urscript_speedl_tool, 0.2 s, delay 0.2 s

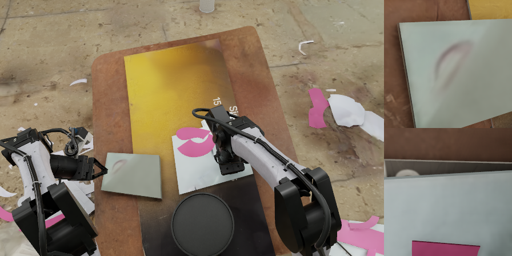R 114 804 410, 10 98 18, 19 16 -97, 47. L -281 782 373, 55 79 27, 84 -50 -22, 53. Camera 1038, 0 83 56, 100 0 0

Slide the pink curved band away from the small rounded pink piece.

speedl(in_tool([0.005, -0.020, -0.063, 0.14, -0.03, 0.03]), a=5) # right
rq_move(127) # right
speedl(in_tool([0.000, 0.000, 0.000, 0.00, 0.00, 0.00]), a=5) # left
rq_move(107) # left
